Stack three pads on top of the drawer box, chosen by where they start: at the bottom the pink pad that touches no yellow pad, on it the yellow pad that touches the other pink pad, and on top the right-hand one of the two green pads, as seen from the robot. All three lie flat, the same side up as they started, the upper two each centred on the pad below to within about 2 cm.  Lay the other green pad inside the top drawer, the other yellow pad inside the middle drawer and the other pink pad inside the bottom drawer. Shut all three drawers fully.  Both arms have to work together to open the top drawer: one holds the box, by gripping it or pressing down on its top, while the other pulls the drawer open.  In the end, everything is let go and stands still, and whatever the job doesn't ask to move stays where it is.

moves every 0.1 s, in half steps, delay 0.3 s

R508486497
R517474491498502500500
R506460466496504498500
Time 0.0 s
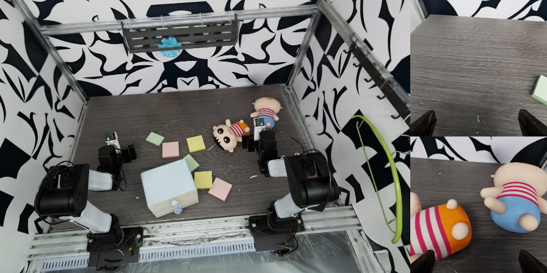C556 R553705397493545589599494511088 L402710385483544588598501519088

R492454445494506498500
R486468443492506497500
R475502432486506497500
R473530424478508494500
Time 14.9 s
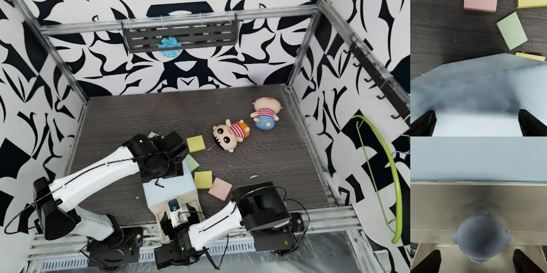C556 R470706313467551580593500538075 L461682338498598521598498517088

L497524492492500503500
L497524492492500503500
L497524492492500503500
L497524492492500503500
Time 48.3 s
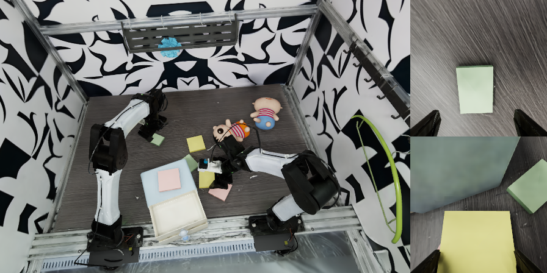C556 R502715346440580494498506600073 L436711401485598510548498588078

R495460508503498508490 L498542498494494500500
R491466507503498508490 L500534498494496502500
R489470509505498508490 L500530496494496502500
R487472511505498510490 L500526496494496502500
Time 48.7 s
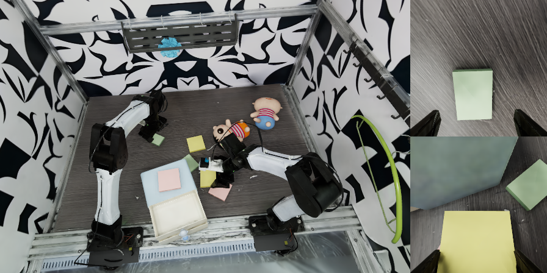C556 R504712346441581494497506600073 L436714402485598511547498588078

R487470511505498510490 L500526496494496502500
R487472511505498510490 L500524496494496502500
R487474511505498508490 L500520498
R491482507504498506490 L500510500
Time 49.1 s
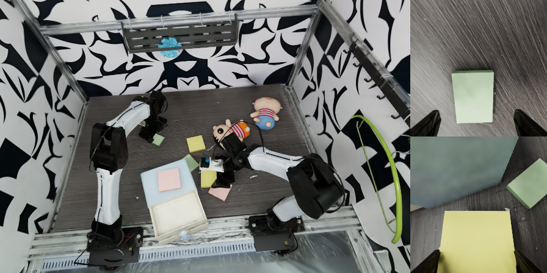C556 R504712345441581493497506600073 L436715402485598510547498588078

R496492502
L502492502
L502492502
L502494500
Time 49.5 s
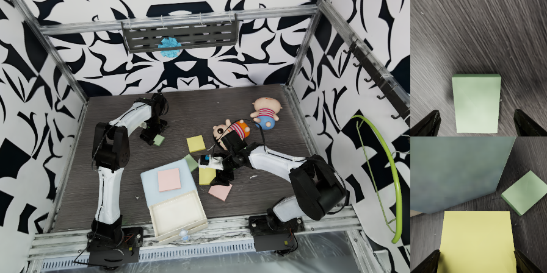C556 R503708347438578495496504600073 L436719401484599507545501589078

L500496500
hold
hold
hold
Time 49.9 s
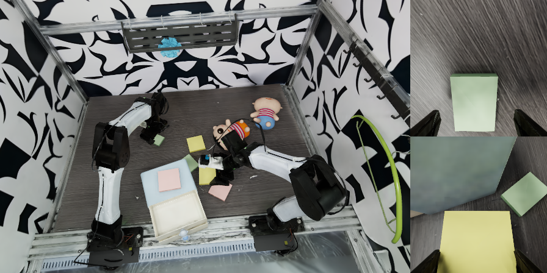C556 R503708347438578494496504600073 L436718402484598507545500589078

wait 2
R506482500
R510462501500500502490
R512434503502500504490
R514416503502498506490
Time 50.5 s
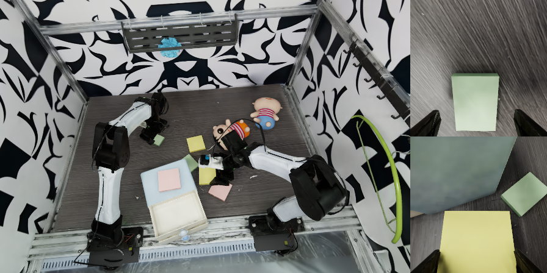C556 R503708347438578494496504600073 L436718401484598507545501589078

R514410495500498506490
R515440489496498504490
R507446480492496501490
R500442478492494501490
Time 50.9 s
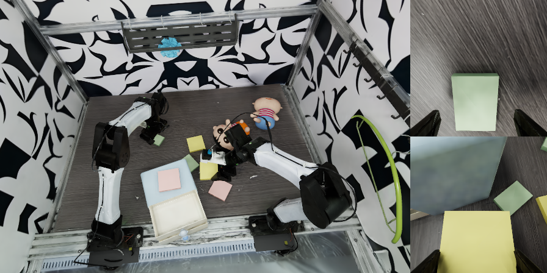C556 R504697349435576498497500600073 L436718402484598507545501589078

R493422479494494504490
R493438483496496506490
R478450474496494504490
R459462463492492501490
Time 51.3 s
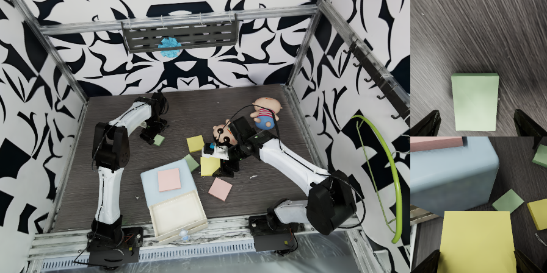C556 R505686348434575497496501600073 L436718402484598507545501589078

R441454460492490501490
R430458467496492502490 L500502500
R424474472496496500490 L500506500
R423492476496498496490 L500508500
